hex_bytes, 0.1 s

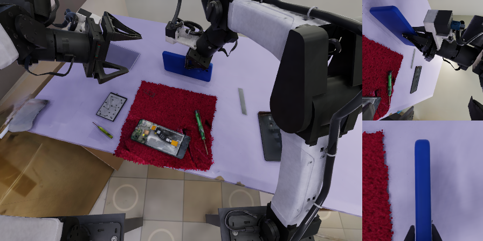R 35 483 421, -42 89 17, 34 -2 94, 14. L -110 343 325, 81 48 35, 44 -88 20, 92. Camera 556, 2 91 42, 100 -2 0

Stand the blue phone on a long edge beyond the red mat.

7F6800810800800800FFF800800800800800800000
